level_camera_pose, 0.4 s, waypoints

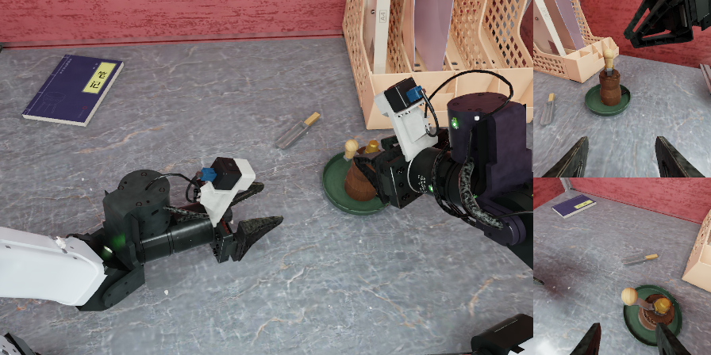R 150 525 397, -50 54 67, 81 3 58, 47. L -3 576 345, 88 20 42, 43 -2 -90, 60. Camera 714, 0 83 56, 100 0 0
R537631349450554567581503558047 L499644336588520542543498410060

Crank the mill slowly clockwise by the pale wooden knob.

R536632351449552568581502559046 L499644336588520542544498410060
